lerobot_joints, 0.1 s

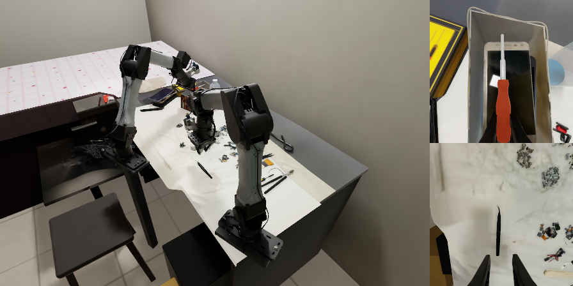R joints 63 99 74 -56 -1 -11, 152 0 106, 4 15 -99, 96 -27 0, 28. L joints 10 121 94 -28 6 8, 537 385 98, 58 0 -81, -1 -100 0, 15. Camera -391 -467 717, 62 47 -63, 60 -80 0
{"right_j1.pos": 63.2, "right_j2.pos": 98.9, "right_j3.pos": 73.6, "right_j4.pos": -56.1, "right_j5.pos": -1.4, "right_j6.pos": -11.3, "right_grip.pos": 29, "left_j1.pos": 9.6, "left_j2.pos": 121.0, "left_j3.pos": 94.0, "left_j4.pos": -27.7, "left_j5.pos": 5.9, "left_j6.pos": 8.2, "left_grip.pos": 16}

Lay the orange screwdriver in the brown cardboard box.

{"right_j1.pos": 63.1, "right_j2.pos": 99.7, "right_j3.pos": 72.6, "right_j4.pos": -59.1, "right_j5.pos": -1.1, "right_j6.pos": -10.8, "right_grip.pos": 30, "left_j1.pos": 9.5, "left_j2.pos": 122.7, "left_j3.pos": 93.1, "left_j4.pos": -27.7, "left_j5.pos": 5.5, "left_j6.pos": 8.4, "left_grip.pos": 0}
